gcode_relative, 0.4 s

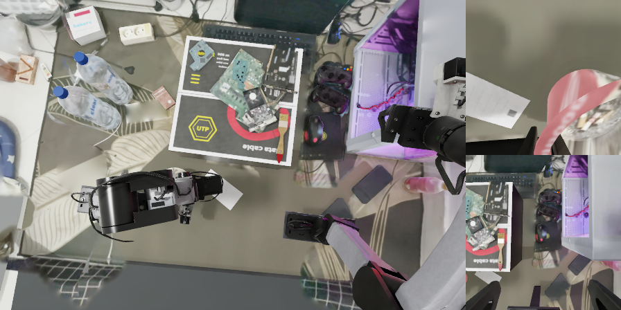R 271 -354 529, 47 1 -88, 1 -100 -1, 92. L 68 109 81, -2 9 -100, 0 100 9, 15. Camera 105 -25 1028, 10 0 -99, 13 -99 1

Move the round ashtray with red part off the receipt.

T2 G91 G1 X0.3 Y2.3 Z-10.6 A0.1 B0.1 C0.0 S0.0
